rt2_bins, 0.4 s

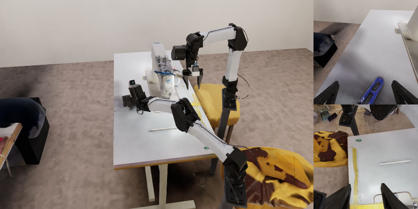R 227 -77 222, -20 61 -76, 97 25 -6, 54. L 586 -136 61, 51 -76 -40, -84 -54 -2, 91. Camera 210 951 885, 16 -78 -61, -98 -20 0

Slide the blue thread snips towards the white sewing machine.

0 128 128 128 128 128 128 107 128 127 120 128 128 127 14
